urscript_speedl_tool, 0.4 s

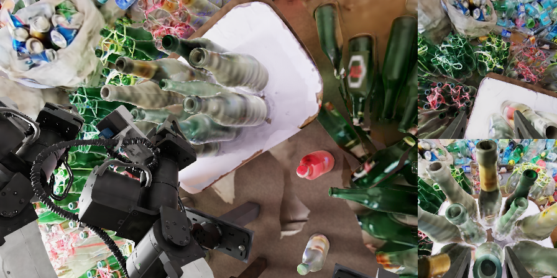R -348 436 -1, -41 61 68, 86 2 51, 40. L -550 382 13, -55 71 44, 63 0 77, 55. Camera 694, -50 86 -4, 86 50 0

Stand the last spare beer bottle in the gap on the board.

speedl(in_tool([0.005, 0.001, 0.001, 0.00, 0.02, 0.00]), a=5) # right
rq_move(104) # right
speedl(in_tool([0.000, 0.000, 0.000, 0.00, 0.00, 0.00]), a=5) # left
rq_move(103) # left
